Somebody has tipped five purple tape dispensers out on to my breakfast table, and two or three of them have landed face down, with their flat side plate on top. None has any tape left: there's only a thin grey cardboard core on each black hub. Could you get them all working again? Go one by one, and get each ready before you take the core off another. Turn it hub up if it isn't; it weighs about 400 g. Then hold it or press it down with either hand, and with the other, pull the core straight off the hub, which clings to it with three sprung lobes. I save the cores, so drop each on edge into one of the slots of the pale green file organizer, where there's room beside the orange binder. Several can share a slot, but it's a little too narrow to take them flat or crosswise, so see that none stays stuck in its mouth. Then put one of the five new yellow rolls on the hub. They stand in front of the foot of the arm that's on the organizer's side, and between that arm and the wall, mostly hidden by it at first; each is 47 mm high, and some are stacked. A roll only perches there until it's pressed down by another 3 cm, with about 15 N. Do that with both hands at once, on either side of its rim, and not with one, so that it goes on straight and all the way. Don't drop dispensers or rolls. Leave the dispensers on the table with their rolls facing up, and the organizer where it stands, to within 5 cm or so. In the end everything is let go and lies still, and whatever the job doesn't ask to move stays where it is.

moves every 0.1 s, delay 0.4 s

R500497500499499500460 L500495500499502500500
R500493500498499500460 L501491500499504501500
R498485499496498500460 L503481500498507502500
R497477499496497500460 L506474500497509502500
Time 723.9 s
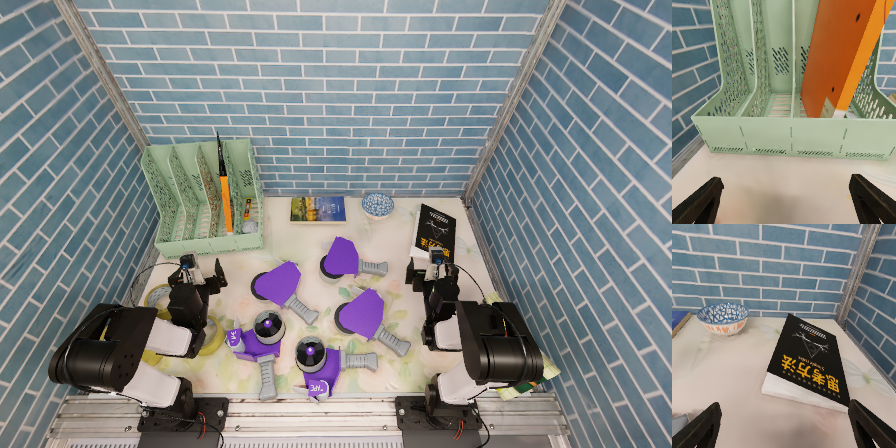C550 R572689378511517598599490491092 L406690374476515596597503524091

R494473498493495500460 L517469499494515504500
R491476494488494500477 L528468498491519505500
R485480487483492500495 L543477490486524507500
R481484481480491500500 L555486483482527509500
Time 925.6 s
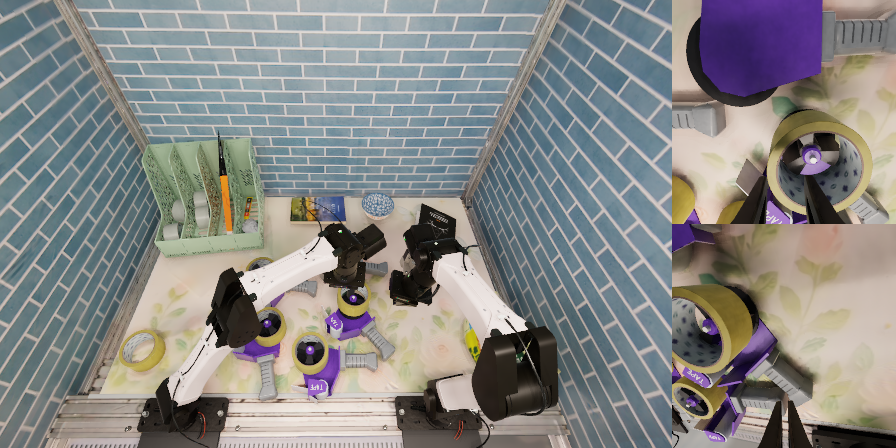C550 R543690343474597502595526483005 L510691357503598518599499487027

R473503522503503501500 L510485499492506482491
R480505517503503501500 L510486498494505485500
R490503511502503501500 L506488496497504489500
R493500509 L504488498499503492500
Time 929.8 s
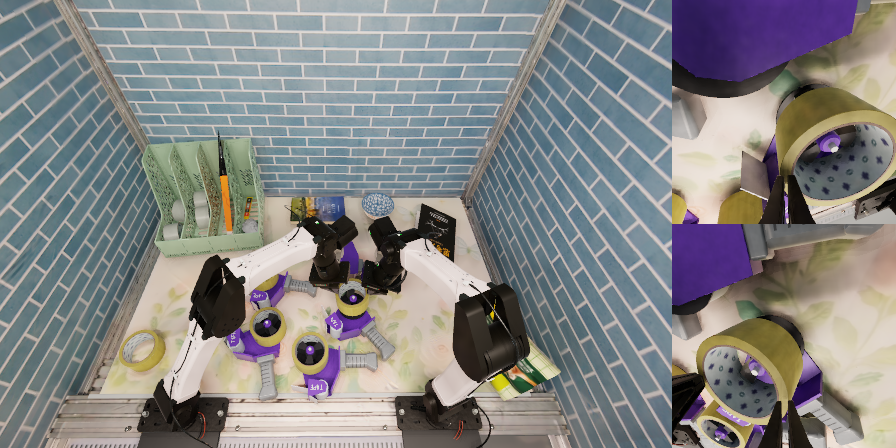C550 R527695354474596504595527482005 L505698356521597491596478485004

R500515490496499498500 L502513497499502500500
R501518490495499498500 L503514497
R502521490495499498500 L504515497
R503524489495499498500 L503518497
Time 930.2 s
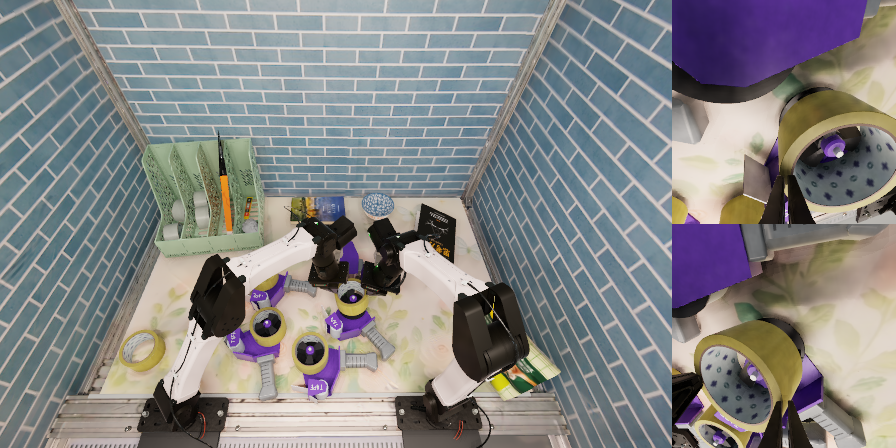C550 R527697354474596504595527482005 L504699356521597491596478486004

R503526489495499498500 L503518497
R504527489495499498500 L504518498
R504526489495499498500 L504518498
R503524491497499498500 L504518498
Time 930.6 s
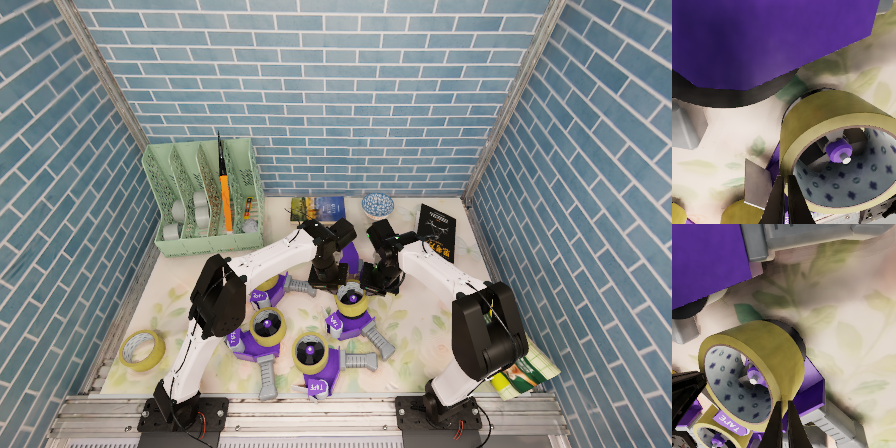C550 R526698354474596504595527482005 L504702356521597491596478485004

R502521493 L502520496
R501517493498499499500 L500521495499501502500
R500515494 L498524493498501504500
R500516493497499500500 L497526493498501505500
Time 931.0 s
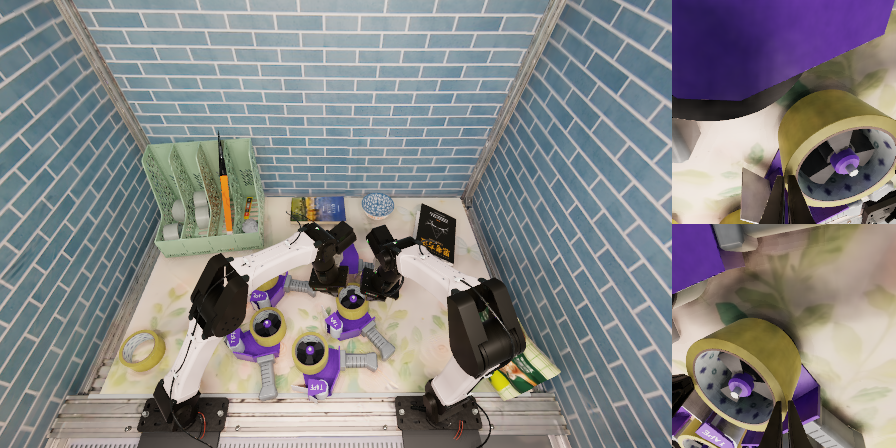C550 R528704352476597501595524482005 L505704356523597491596476485004

R500517492496499500500 L496528491497501506500
R500518491496499499500 L496531490496501506500
R501519490495498499500 L495533490496501507500
R501519490495499499500 L495533490496501507500
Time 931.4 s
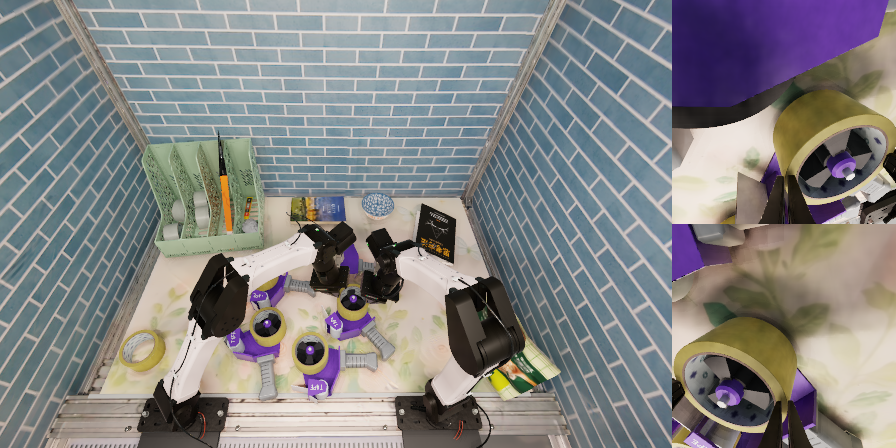C550 R528706352477597501595523481005 L505705356524597491596475485004

R501518490495499499500 L495532490496501507500
R501518490495498499500 L495532490496501507500
R501518490495498499500 L495532490496501507500
R501518490495499499500 L495532490496501507500
R501518490495499499500 L495532490496501507500
R501518490495498499500 L495532490496501507500
R501518490495498499500 L495532490496501507500
R500516492496499500500 L496525493498501505500
R500514493497499500500 L498517495499501504500
R500511495498499500500 L499502499501500501500
R499508498500499501500 L501487503503500499500
R499503500501499501500 L497471498504498501500
R498498503502499502500 L493455492505496502500
R498490503 L480453474508493504500
R498483503 L469454456511490504500
R498475503502500502500 L459464443512488505540
R498470502502500502500 L459474445513486504540
R503469500501502502500 L461486452514484504540
R508469499501504501500 L460494454514483505522
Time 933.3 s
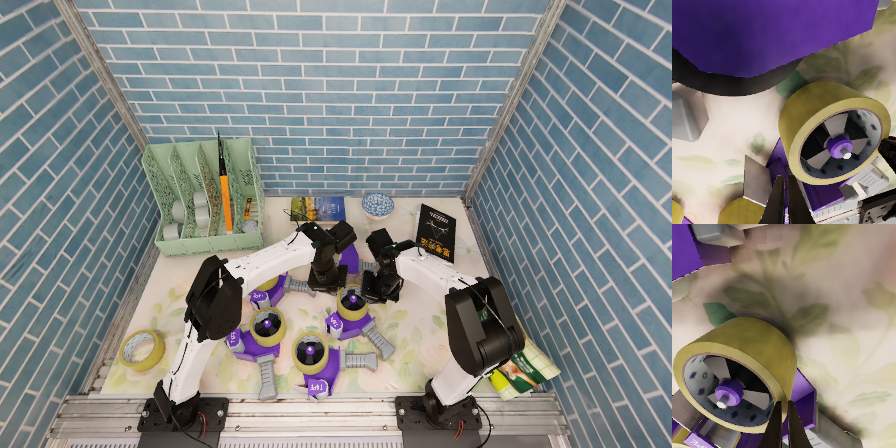C550 R528705352477597501595523481005 L500697349518598495598482488004

R512472500500505501500 L460496455515482505511
R513474500500505501500 L459496455515482504500
R512478500500504501500 L459499456515481504500
R511480499500503501500 L457502457515481504500
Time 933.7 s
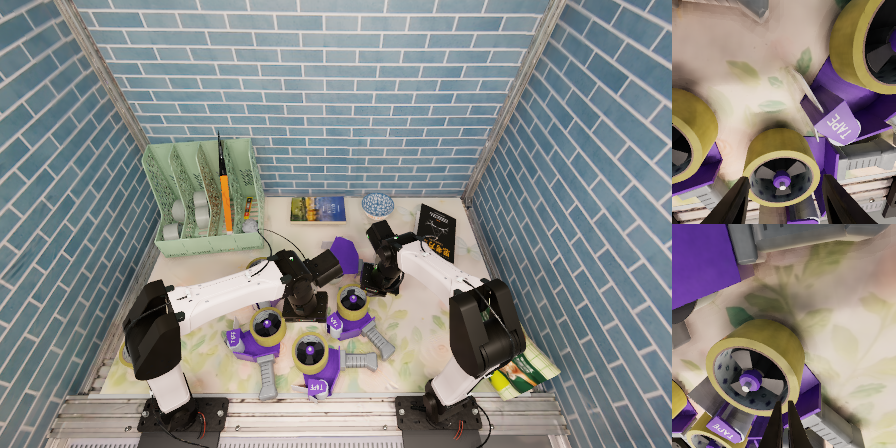C550 R528698355476597504595525481005 L485693328508600505600492496063

R509481499 L460508465513482504500
R507482499501502501500 L461512473511482504500
R505484498 L471513488510484503500
R504486498 L480513497508487501500
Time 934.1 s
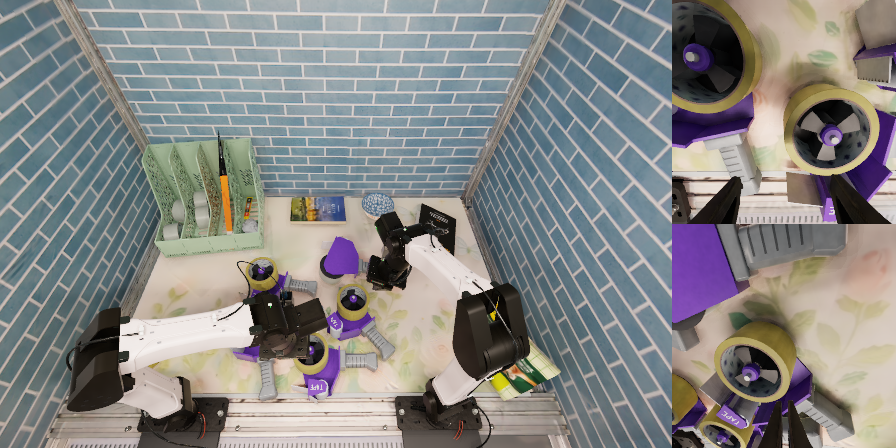C550 R532693356476597505594524475005 L473694310501598518600498506064

R503488498 L489506503507491500500
R501489498 L495501504505495498500
R500490498 L499498503504497498500
R500491498 L498498503504499498500
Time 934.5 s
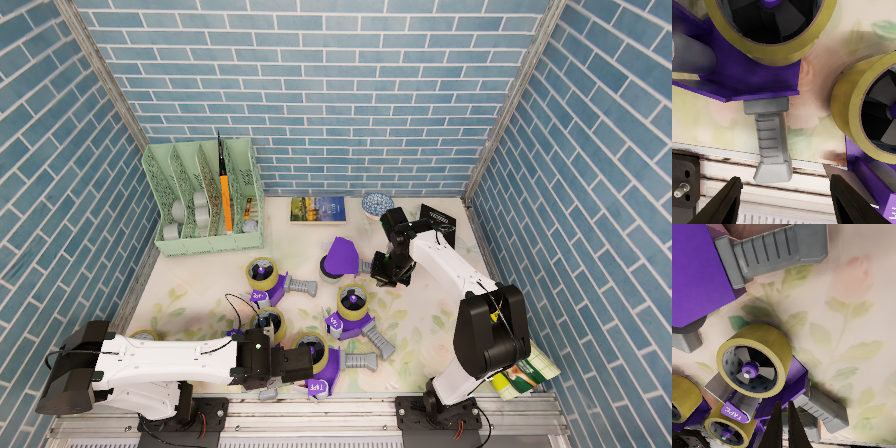C550 R534690357477597504593524473005 L463700302492597525598503519064

R500491498502499502500 L497498502503499499500
R500491498502499502500 L497498502503500499500
R499491498 L498497501
R499494499 L498498501
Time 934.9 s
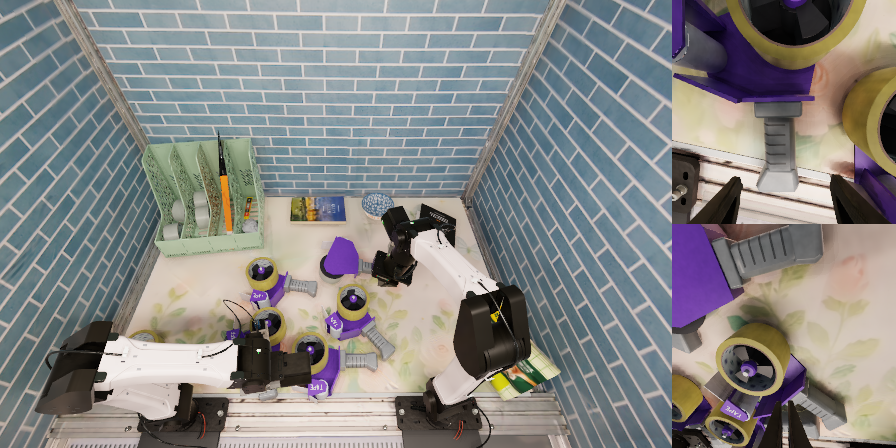C550 R535690357477597504593524472005 L463701303491596526597502523064

R498497499 L499499501
hold
hold
hold
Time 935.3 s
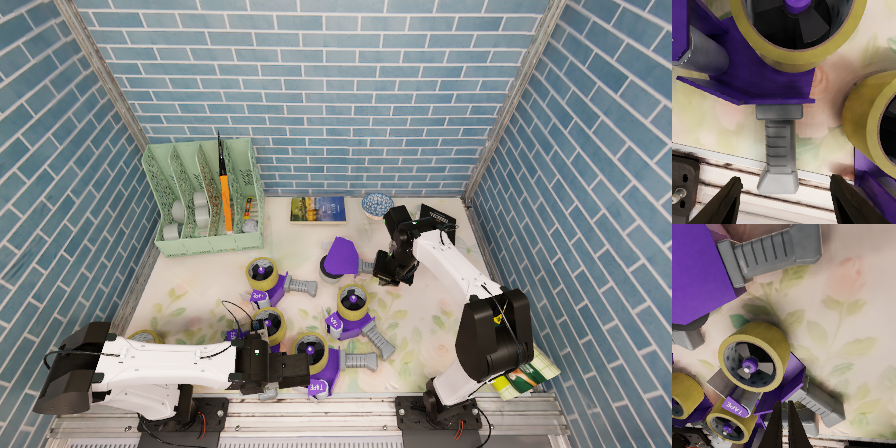C550 R535688356476597505593525473005 L462700303492596529597501523064

hold
hold
L499504500
L499508500
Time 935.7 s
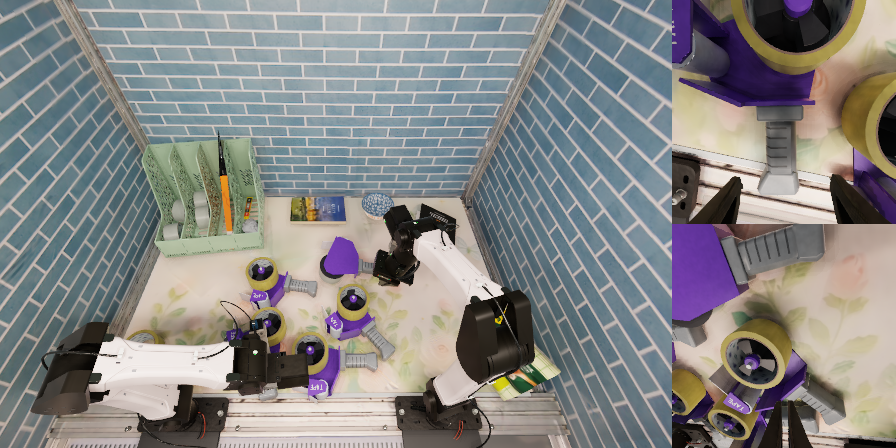C550 R535687356475597505593525473005 L462700304492595529597501523064

L498514500
L498518501
L500517502
L502514503
L504512504
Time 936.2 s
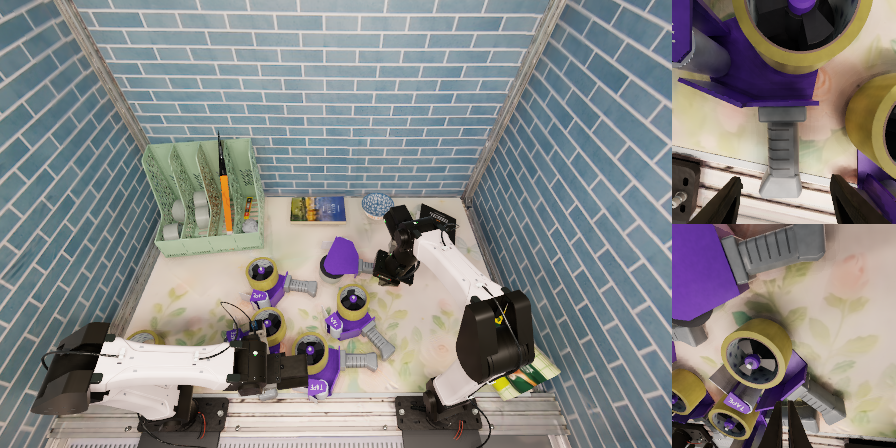C550 R535687356475597505593525473005 L461702303492595529597501523064

L503512505
L502515506
L501518507
L501520507
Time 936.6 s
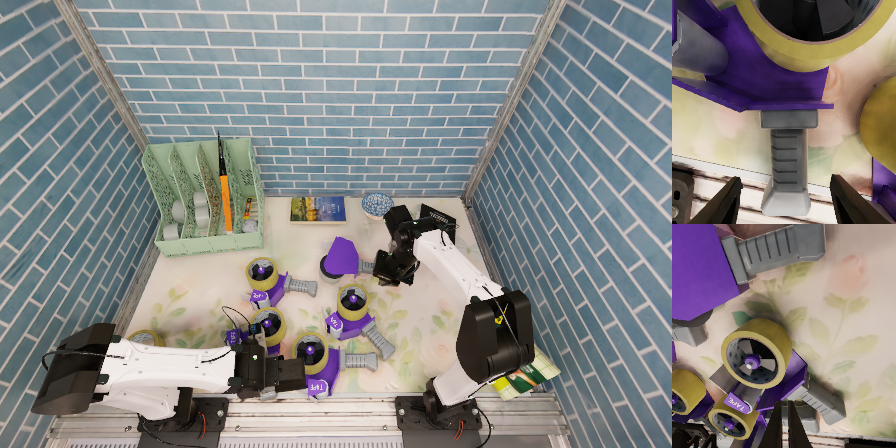C550 R535687356475597505593525473005 L460707303493595529597500523064

L501520508
L503518507
L503517507
L503511505
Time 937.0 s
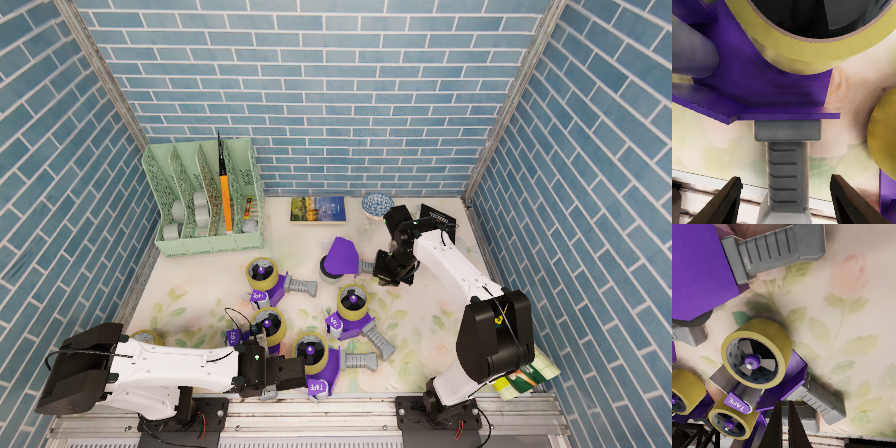C550 R535687356475597505593525473005 L460712305492595529597501524064

L503507504
L503503503
L501503503
L500503502500501501460
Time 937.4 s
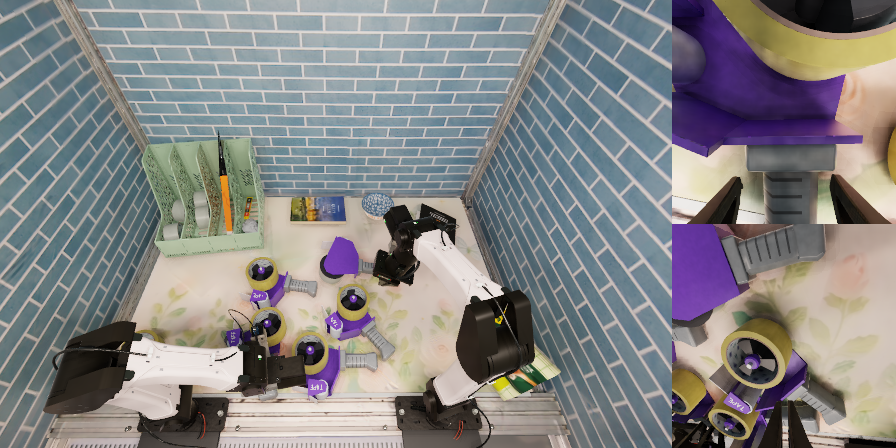C550 R535687356475597505593525473005 L459716306492595529597501523064

L499503502500501502460
L499502501500501502460
L500502501500501501468
L500502501500501501468
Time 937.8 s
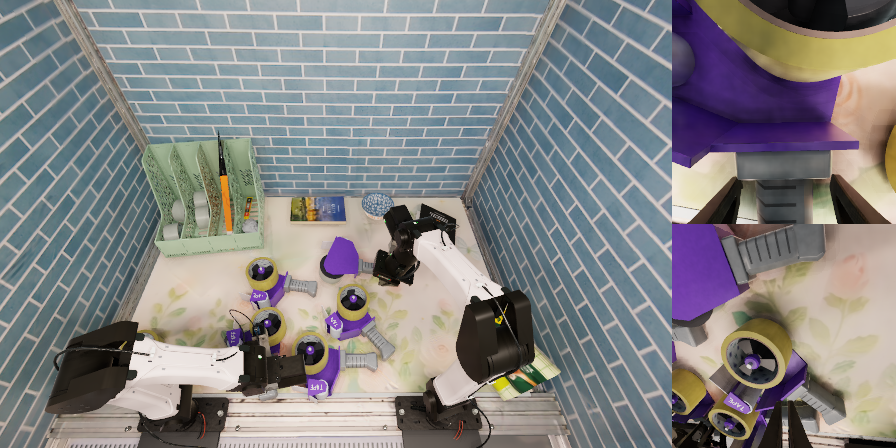C550 R535687356475597505593525473005 L460717307494595529597499523044

L500502501500501501468
L500494501
L500486501
L500475501499502501490
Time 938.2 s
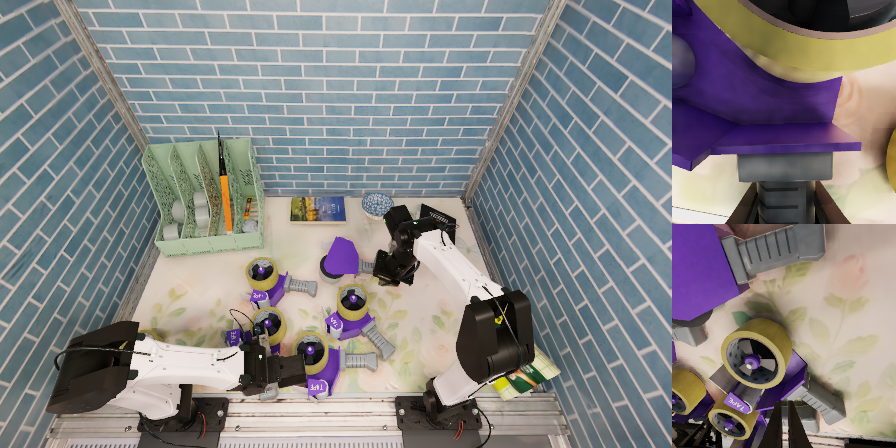C550 R535687356475597505593525473005 L460717307494595529597500523032

L500465501
L501451503499507500490
L500441505500511499490
L495429507500515500490
L489422507499518501490
L479419509499518502490
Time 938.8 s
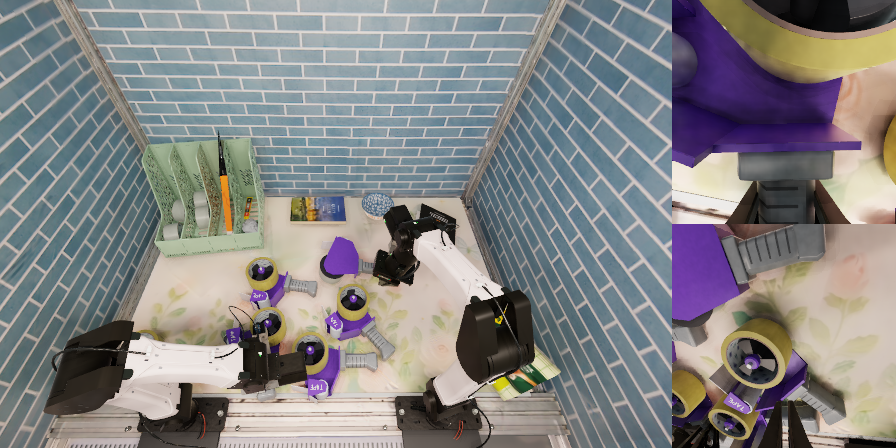C550 R535687356475597505593525473005 L460712306493596525598502520032

L471420510499517503490
L457427513499512503490
L449433515499508503490
L439444519500499501490
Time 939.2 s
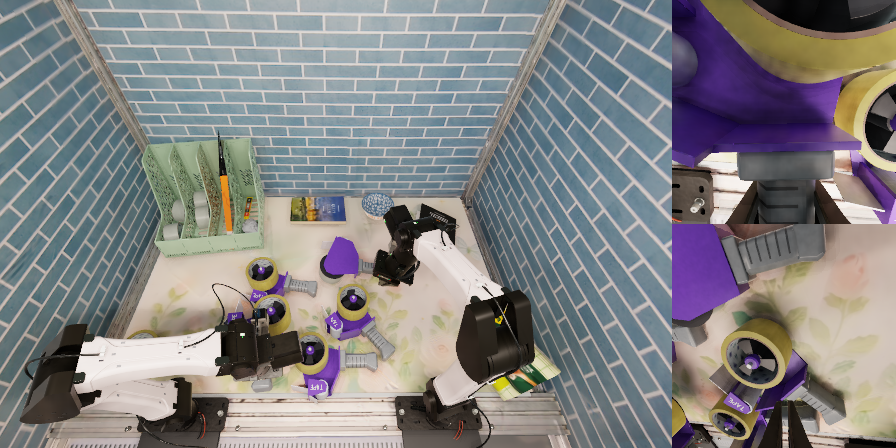C550 R535687356475597505593525473005 L461691308499597523600499507032

L435453520500494500490
L433468521502487499490
L436479522503484499490
L441496523506484498490
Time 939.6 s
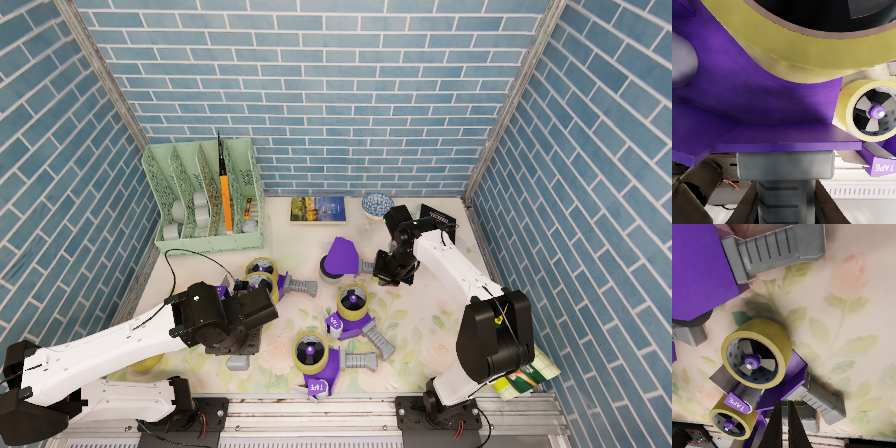C550 R535687356475597505593525473005 L447672314498598519600501504032

L446509526508485498490
L457529525510494498490
L468541528512502498490
L482548531516512498490
